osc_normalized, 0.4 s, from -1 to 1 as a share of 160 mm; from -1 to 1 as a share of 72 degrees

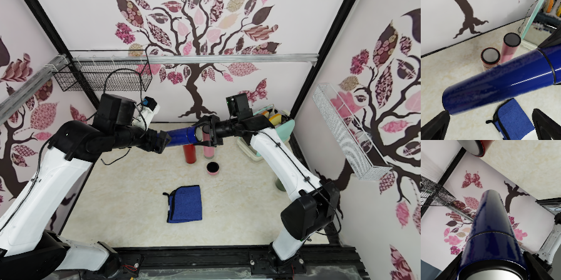R 357 -14 333, 14 91 -40, -83 -11 -54, 63. L 332 116 363, 64 -34 -69, -46 -89 1, 90. Camera -58 -56 798, 64 -1 -77, -2 -100 0

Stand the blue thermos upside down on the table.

[-0.003, 0.004, 0.001, 0.000, 0.000, 0.000, 0.52, -0.009, 0.207, -0.039, -0.436, 0.286, 0.400, -1.00]
